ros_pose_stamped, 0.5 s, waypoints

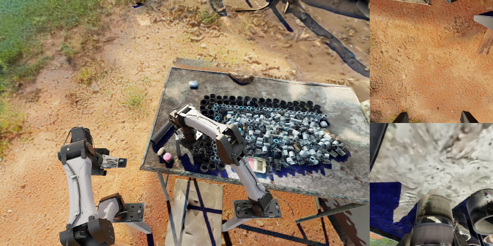R 285 -38 48, -21 -22 -95, 71 -71 1, 39. L 160 350 172, 23 -3 -97, -97 5 -23, 52. Camera -159 25 955, 55 -2 -83, -3 -100 0
right_pose: {position: {x: 0.2848, y: -0.0380, z: 0.0475}, orientation: {x: 0.913, y: 0.378, z: -0.141, w: 0.062}}
right_gripper: {position: 0.0390}
left_pose: {position: {x: 0.1595, y: 0.3496, z: 0.1724}, orientation: {x: -0.685, y: 0.720, z: -0.089, w: 0.073}}
left_gripper: {position: 0.0515}

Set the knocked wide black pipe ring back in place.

right_pose: {position: {x: 0.2858, y: -0.0372, z: 0.0604}, orientation: {x: 0.915, y: 0.379, z: -0.127, w: 0.056}}
right_gripper: {position: 0.0519}
left_pose: {position: {x: 0.1594, y: 0.3495, z: 0.1724}, orientation: {x: -0.685, y: 0.720, z: -0.089, w: 0.072}}
left_gripper: {position: 0.0521}
